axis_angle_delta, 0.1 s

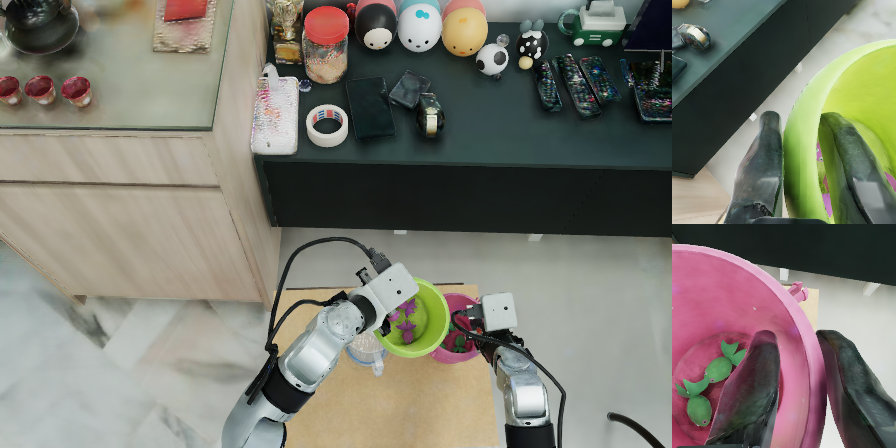R 393 -216 282, 77 7 -63, 9 -100 0, 19. L 402 -63 431, 57 -60 -56, -81 -53 -26, 18. Camera 59 32 1295, 46 -1 -89, -5 -100 -2

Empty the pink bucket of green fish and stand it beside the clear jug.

right position: 0.3 -1.0 -0.1; rotation: -0.11 0.42 -0.90 0.9; gripper: 0.0
left position: -0.9 -1.0 0.3; rotation: 0.18 -0.78 -0.60 7.9; gripper: 0.0
